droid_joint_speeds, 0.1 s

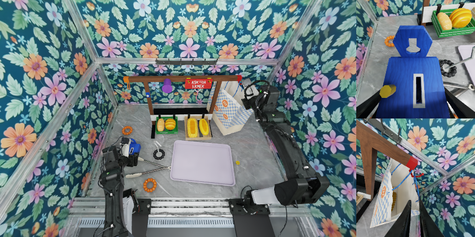R joints 4 81 88 -23 9 -31, 451 -298 399, 95 -9 -29, 9 -83 55, 18. L joints 21 37 27 -31 23 17, 238 331 137, 76 -10 -65, -13 -99 0, 81. Camera -127 72 901, 63 -1 -78, 0 -100 1

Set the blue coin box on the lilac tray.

[0.00, 0.00, 0.00, 0.00, 0.00, 0.00, 0.81, -0.85, -0.29, 0.18, -0.35, -0.44, -0.40, 0.24]
